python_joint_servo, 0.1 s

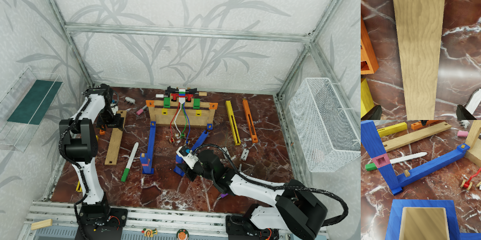R joints 51 73 28 15 -9 -4, 213 -5 120, 42 76 -50, 87 -50 -3, 26. L joints 6 116 96 -68 0 3, 388 339 76, 0 0 -100, 4 -100 0, 78. Camera -155 -23 967, 57 3 -82, 6 -100 0
right.servo_j([0.883, 1.275, 0.490, 0.261, -0.150, -0.063])
right.gripper.move(0.026)
left.servo_j([0.100, 2.030, 1.684, -1.194, 0.007, 0.056])
left.gripper.move(0.078)

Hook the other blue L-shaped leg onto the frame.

right.servo_j([0.847, 1.294, 0.461, 0.304, -0.181, -0.102])
right.gripper.move(0.000)
